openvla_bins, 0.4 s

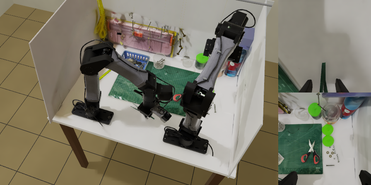R 335 -154 1064, 14 15 98, 95 26 -17, 92. L 48 105 1241, 3 59 81, -60 66 -45, 36. Camera 1083, 0 -59 -81

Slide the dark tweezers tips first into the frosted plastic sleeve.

128 128 128 128 128 128 255 129 128 127 128 128 128 101
